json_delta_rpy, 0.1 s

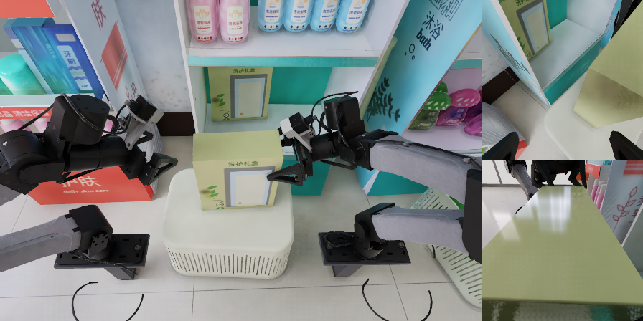R 149 -80 189, -10 97 -24, 100 10 0, 91. L 145 160 233, 53 -61 -59, -76 -65 -1, 92. Camera -245 -2 724, 59 -2 -81, -2 -100 2

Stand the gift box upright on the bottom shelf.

{"right": {"position": {"x": 0.3, "y": 3.9, "z": 1.0}, "rotation": {"roll": 1.5, "pitch": -0.1, "yaw": -0.1}, "grip": 1.00}}
